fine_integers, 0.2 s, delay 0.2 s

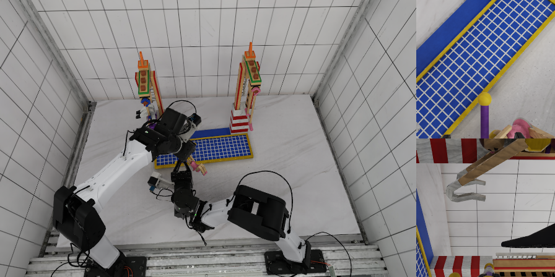R 320 75 163, 100 4 4, -4 2 100, 6. L 360 51 192, 42 -36 -83, -67 -74 -2, 43. Camera -99 -2 933, 55 -2 -83, -4 -100 0
32035,7539,16256,11477,12165,12453,609,36033,5118,19222,26486,-10277,8090,4278

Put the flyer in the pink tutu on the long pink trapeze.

32026,7515,16256,11490,12147,12463,0,36635,4611,17250,26592,-10428,7670,4232
